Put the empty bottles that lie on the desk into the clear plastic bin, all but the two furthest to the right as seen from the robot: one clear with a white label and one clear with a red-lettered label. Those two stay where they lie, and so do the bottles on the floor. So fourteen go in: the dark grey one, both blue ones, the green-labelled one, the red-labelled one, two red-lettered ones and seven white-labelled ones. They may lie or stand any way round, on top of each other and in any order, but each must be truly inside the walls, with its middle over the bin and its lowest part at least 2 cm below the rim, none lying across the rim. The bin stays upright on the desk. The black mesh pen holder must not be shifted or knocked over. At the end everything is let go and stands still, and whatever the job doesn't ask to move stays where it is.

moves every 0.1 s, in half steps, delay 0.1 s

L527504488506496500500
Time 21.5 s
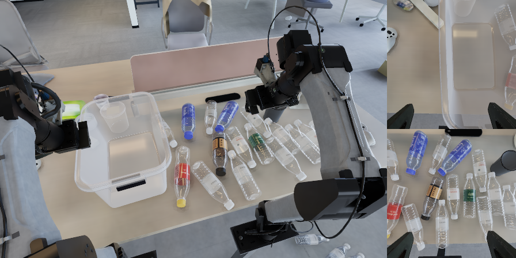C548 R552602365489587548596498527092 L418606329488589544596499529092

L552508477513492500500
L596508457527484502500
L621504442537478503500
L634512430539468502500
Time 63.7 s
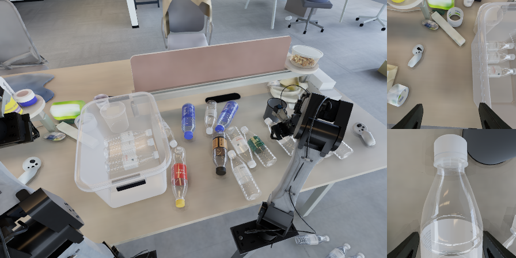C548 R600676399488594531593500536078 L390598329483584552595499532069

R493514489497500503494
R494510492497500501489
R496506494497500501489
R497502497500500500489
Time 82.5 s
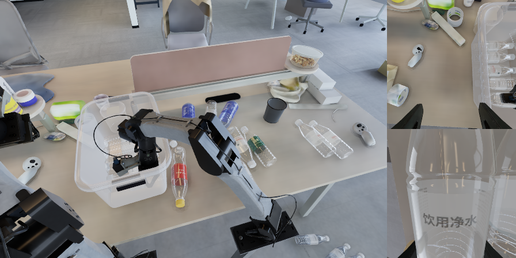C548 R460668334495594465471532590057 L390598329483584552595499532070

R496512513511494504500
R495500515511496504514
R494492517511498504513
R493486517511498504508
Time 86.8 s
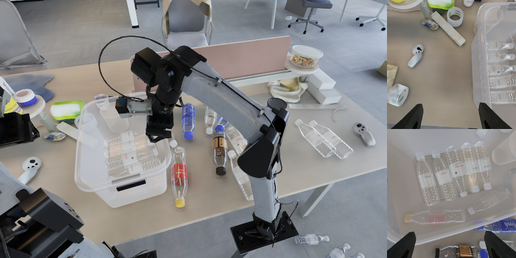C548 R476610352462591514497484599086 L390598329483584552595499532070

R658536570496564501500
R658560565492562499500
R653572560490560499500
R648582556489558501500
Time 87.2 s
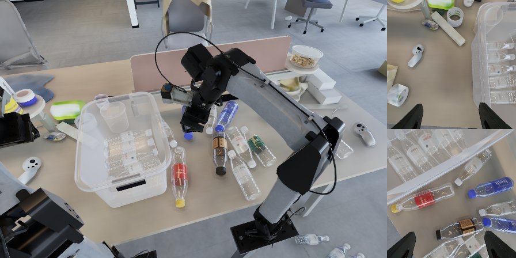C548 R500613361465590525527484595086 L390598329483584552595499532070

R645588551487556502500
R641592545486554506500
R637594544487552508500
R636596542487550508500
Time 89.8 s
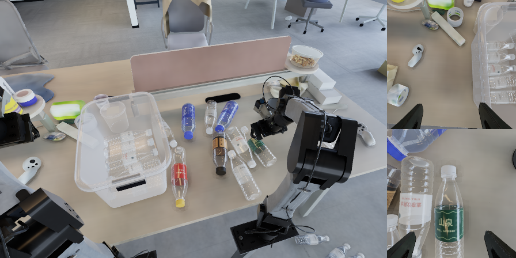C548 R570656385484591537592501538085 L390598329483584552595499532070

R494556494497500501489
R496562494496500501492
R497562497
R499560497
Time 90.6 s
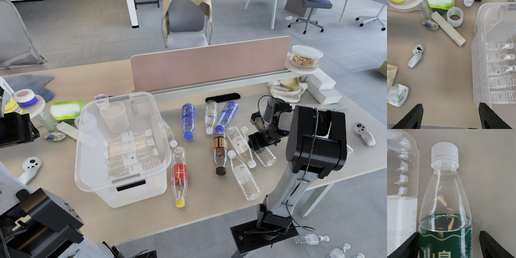C548 R570676385484592537593501538074 L390598329483584552595499532070

R501518498
R501508498
hold
hold
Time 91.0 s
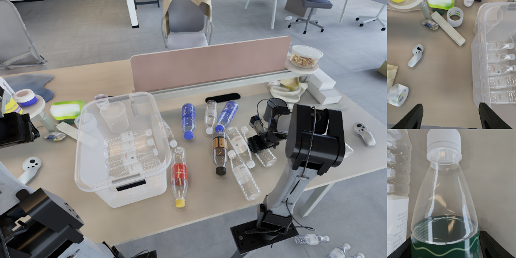C548 R570678384484592536593502538074 L390598329483584552595499532070

R502500501502498501494
R502500501502498501494
R500500500500498500489
R497500501501498498489
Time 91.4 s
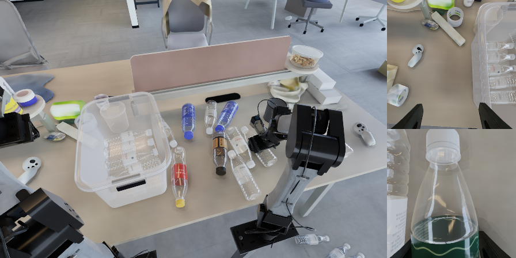C548 R570678384483592537593502537066 L390598329483584552595499532070

R497500501501498498489
R500500500501498498489
R500500500500498500489
R498500499500498500489
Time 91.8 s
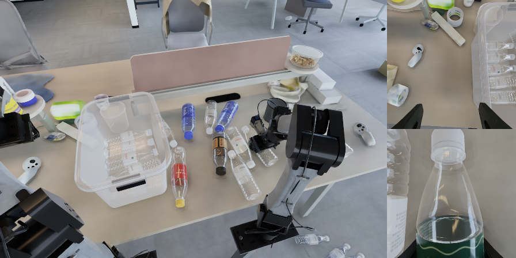C548 R570678384483591537593502538057 L390598329483584552595499532070

R499500502500500500494
R500500500500500500494
R501470503501500498494
R503440503499500497504
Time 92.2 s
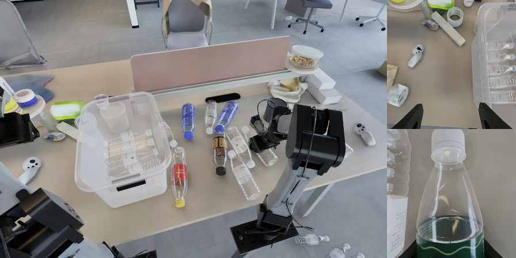C548 R570678384483591537592501538057 L390598329483584552595499532070

R493386510501496490500
R486338523510492482500
R467306538521486469500
R445304533523482461500
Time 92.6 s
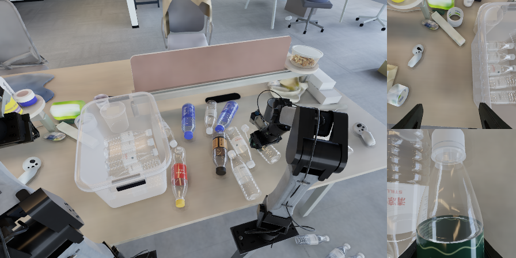C548 R568666381484595528591503541057 L390598329483584552595499532070

R421328517519484456500
R412344507519488454500
R399360499522492452500
R396366496525494454500
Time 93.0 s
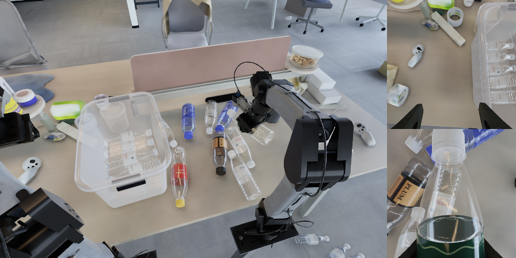C548 R550642382497595530581485556057 L390598329483584552595499532070

R391372492532496453500
R388380495536498455500
R382400496537498457500
R379412497539496458500
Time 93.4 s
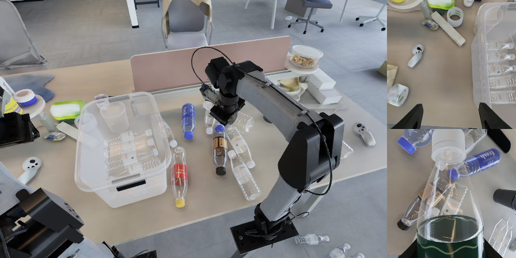C548 R527625378512591540566462565057 L390598329483584552595499532070

R375414498544492462500
R370412498551488466500
R366416499553482471500
R363420496557476474500
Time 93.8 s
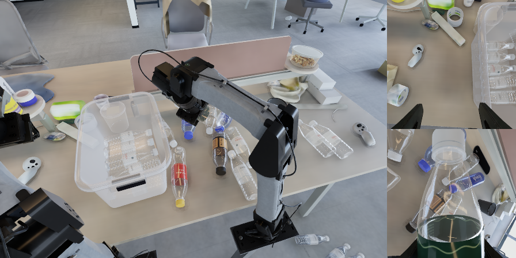C548 R502617374523580555546441567057 L390598329483584552595499532070

R358428496557470479500
R357432494557464479500
R353442495554460482500
R350448496552458481500
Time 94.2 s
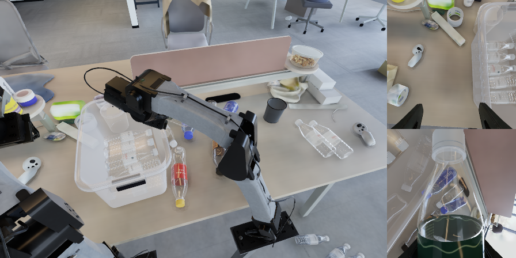C548 R474611372515563576527424558057 L390598329483584552595499532070

R354468497544456481500
R355486500536456478500
R377520509517456478500
R390550515502456480500
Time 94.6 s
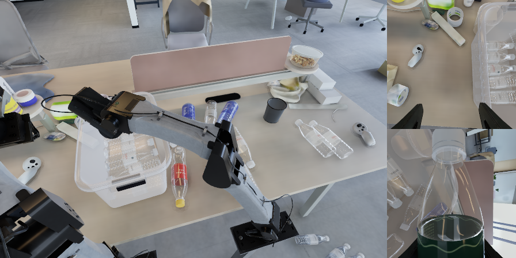C548 R446610372493546588515413547057 L390598329483584552595499532070

R414584527479452487500
R426608535462448494500
R454630550445444501500
R473654558434440504500
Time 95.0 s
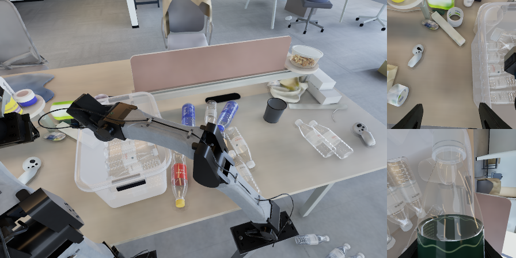C548 R430626377471558576497420560057 L390598329483584552595499532070

R481658544434438504500
R477648524437438507500
R472614502449446507500
R473584491462456509500
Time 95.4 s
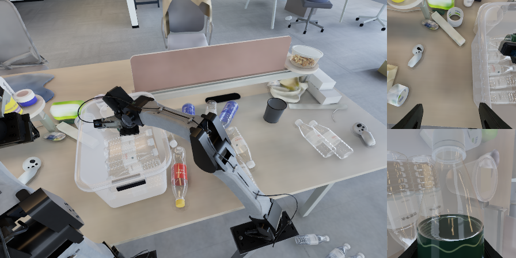C548 R431649386457577548482441578057 L390598329483584552595499532070

R478546497476470509500
R481514500486480510500
R484490503494488511514
R489482503499494508513
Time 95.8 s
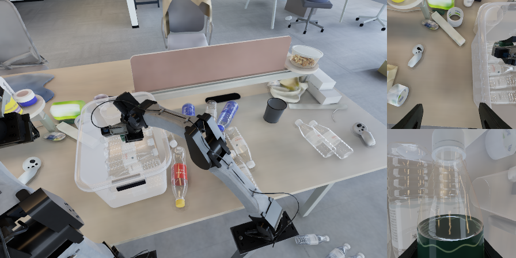C548 R429661386451582529470453583059 L390598329483584552595499532070

R492482506500498506508
R496488505
R496486505
R496486505
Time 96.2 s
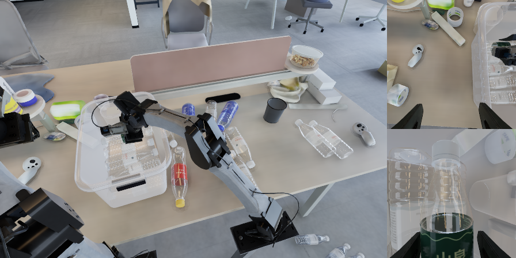C548 R428661386449581527469453583068 L390598329483584552595499532070

R498488508
R498490508
R501496504
R503502503
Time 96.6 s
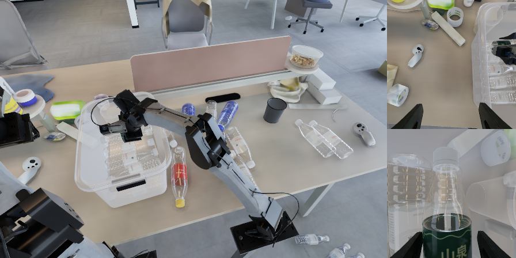C548 R427658386447580528470451582068 L390598329483584552595499532070

R504506501
R503506499
R502506501
R502504501
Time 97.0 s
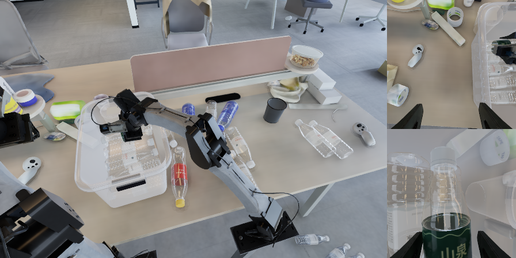C548 R427658386447580528470451582068 L390598329483584552595499532070

hold
hold
hold
hold
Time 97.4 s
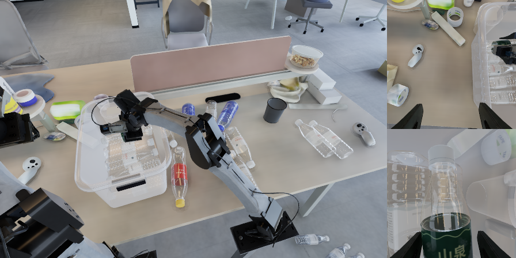C548 R427659386447580528470452582068 L390598329483584552595499532070

R508474488
R516452476497502501500
R541410463489508501500
R562362451484514503500
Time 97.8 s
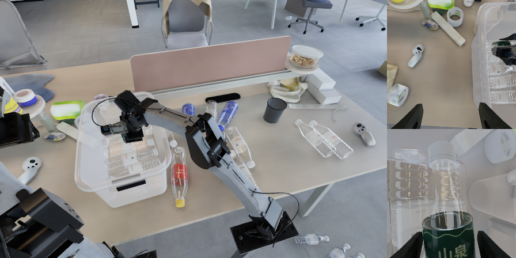C548 R430660385450583526469456584068 L390598329483584552595499532070

R577316451482524509500
R584300454481530515500
R595312459477538518524
R598324462477542520524
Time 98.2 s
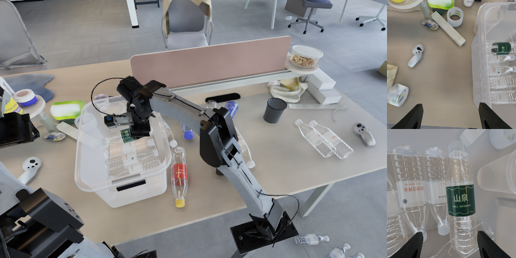C548 R444642376458589519477469592074 L390598329483584552595499532070

R611344456473550519511
R618358452473556519500
R633386446472562516500
R645420440470566514500
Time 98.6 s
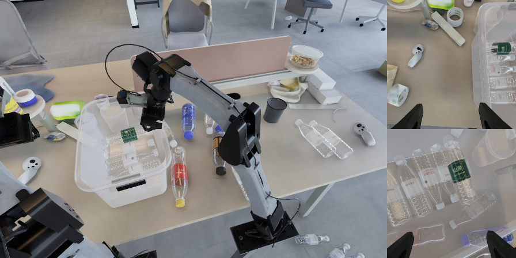C548 R463621371459590516503483599091 L390598329483584552595499532070

R654466440471570512500
R656496441474572510500
R649524447480570508500
R642542451486568506500
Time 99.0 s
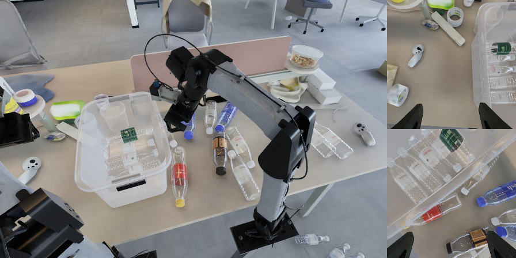C548 R492618361463591518542499591091 L390598329483584552595499532070

R639562454491566503500
R639574461494564498500
R638582462497562495500
R635586466500562494500
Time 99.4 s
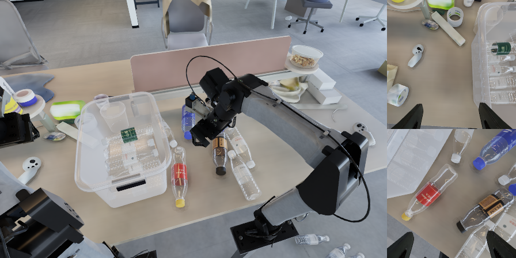C548 R511628355468592522566505575091 L390598329483584552595499532070

R632592467500560494500
R632596467501558492500
R619592469499552491500
R608586472499544489500
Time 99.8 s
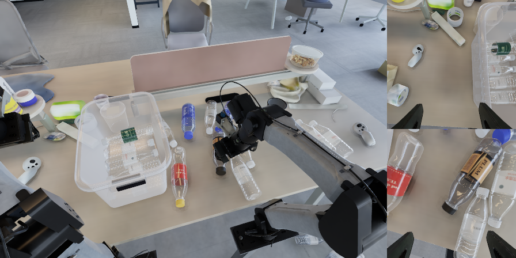C548 R532644349479594527587505550091 L390598329483584552595499532070

R585568479501534492500
R567554482502526492500
R539530489504514493500
R521516492504506493500
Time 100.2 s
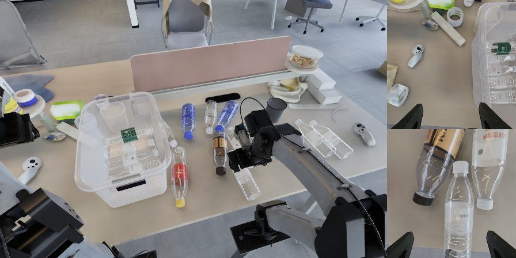C548 R545655346487595528595504531091 L390598329483584552595499532070

R512508495506502496500
R511508497506502496500
R509508497506502496500
R509508497506500496500
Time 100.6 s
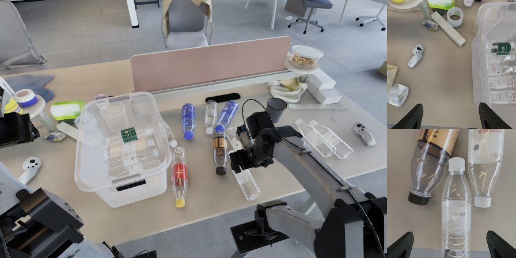C548 R546655346488595529595503530091 L390598329483584552595499532070

R508506496
R505502497
hold
hold
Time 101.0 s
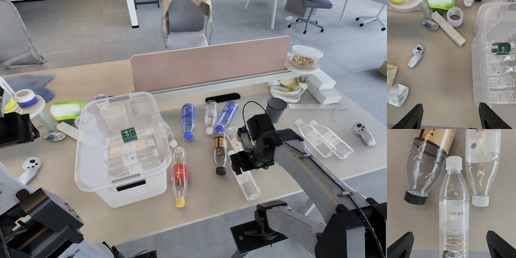C548 R547656345489595530595501530091 L390598329483584552595499532070

hold
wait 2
R503526499500502500494
R507550498500502500494
R506578494
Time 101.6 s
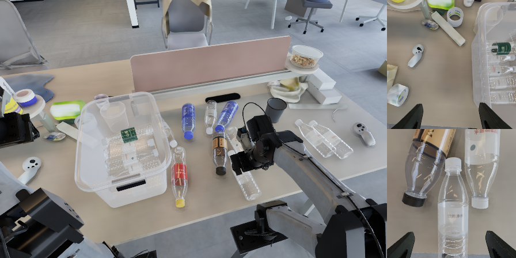C548 R547658346489594532595501530088 L390598329483584552595499532070

R504588493
R503580490494500500500
R504568489492502499500
R502548492494502500500
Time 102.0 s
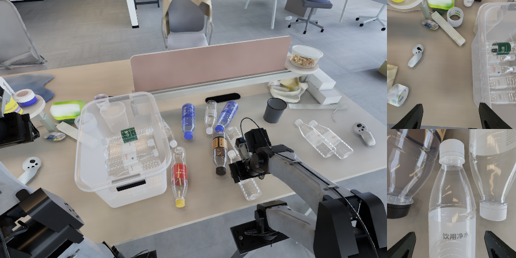C548 R548671346490594533596500530086 L390598329483584552595499532070

R502540494
R502526494
R502514494
R501506496496500501494
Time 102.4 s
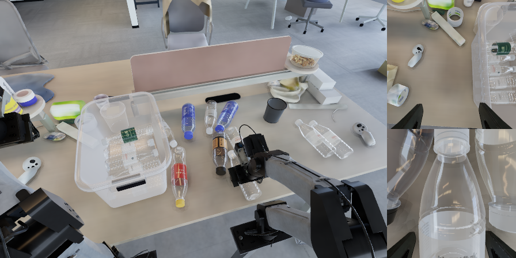C548 R548677345490594532596500529086 L390598329483584552595499532070

R501504498497500501494
R501504498497500501489
R499504497497500501489
R499504497497500501489
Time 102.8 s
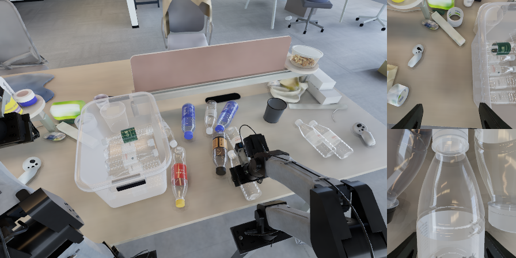C548 R548677345490594531596500529074 L390598329483584552595499532070

R499502497497500501489
R499502497500500500489
R498500499500500500489
R498500499500500500489
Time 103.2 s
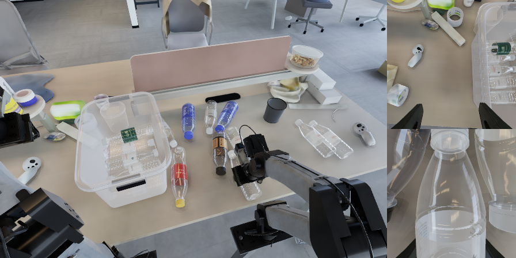C548 R548678345490595531596500529059 L390598329483584552595499532070

R498500499500500500489
R498500499500500500489
R498500499500500500494
R496470499500500500494
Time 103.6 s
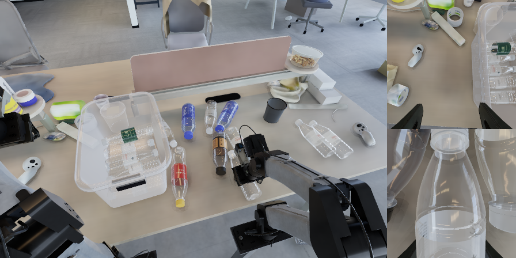C548 R548678345490595531596500529057 L390598329483584552595499532070

R494440500502502501494
R472388508511502497504
R450344526525500495500
R427326531532500491500
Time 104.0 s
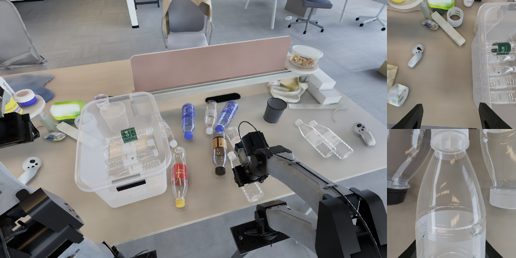C548 R546670341491596527595500532057 L390598329483584552595499532070

R419330529535504490500
R410342524534504486500
R407350522535504484500
R396356521535500484500
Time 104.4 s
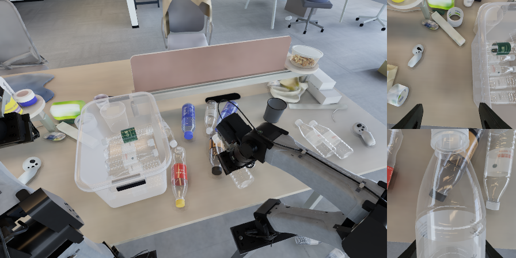C548 R528642342495592538590487542057 L390598329483584552595499532070

R390358521537496484500
R381366523537490484500
R375372523537484484500
R367380520538476485500
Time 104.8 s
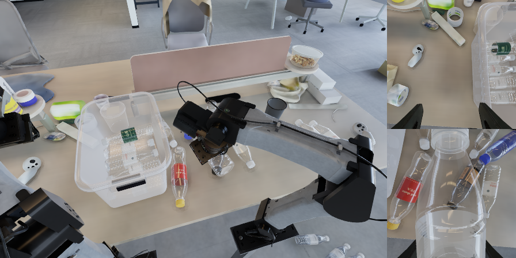C548 R510625343500588548583473549057 L390598329483584552595499532070

R362386519538470485500
R356398517538462485500
R351408519539456483500
R347428520538446479500
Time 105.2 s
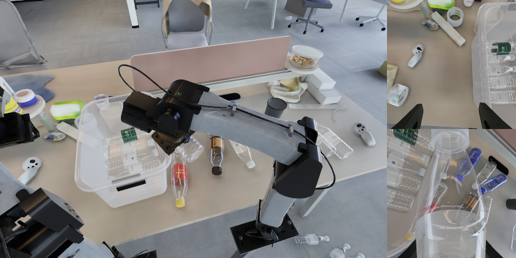C548 R484610344495580560571461558057 L390598329483584552595499532070

R342446521539440477500
R348476527533436475500
R355500533529434474500
R383538544520440471500
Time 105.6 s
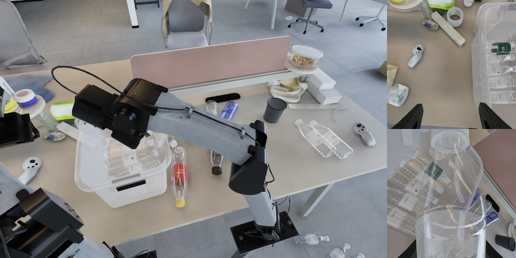C548 R456605348480570568550447569057 L390598329483584552595499532070

R402568550510444468500
R434608561498444466500
R456642572492444466500
R476666568488436465500
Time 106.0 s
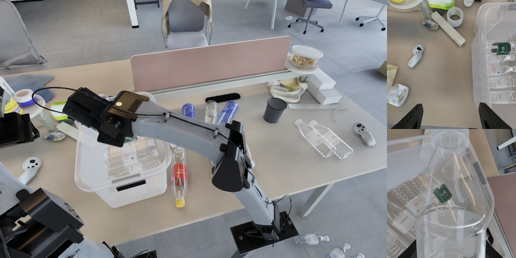C548 R439620358467570564521440577057 L390598329483584552595499532070

R485668558486430470500
R489652541486428477500
R490634530487430481500
R486608517490442486500
